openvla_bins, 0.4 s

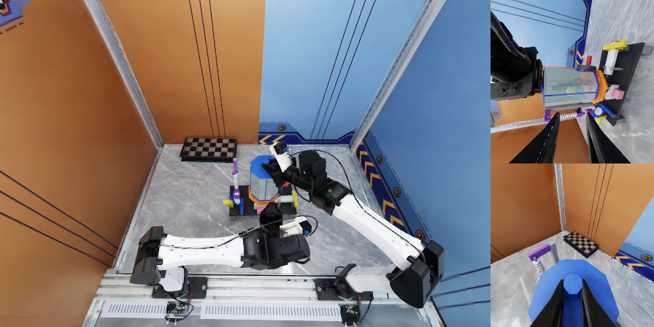R 80 3 731, -68 -32 66, 70 -56 45, 22. L 90 153 681, 14 -52 84, 11 85 51, 37. Camera 897, -1 -64 -77

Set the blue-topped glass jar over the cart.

128 132 132 128 128 128 0 128 128 128 128 128 128 99
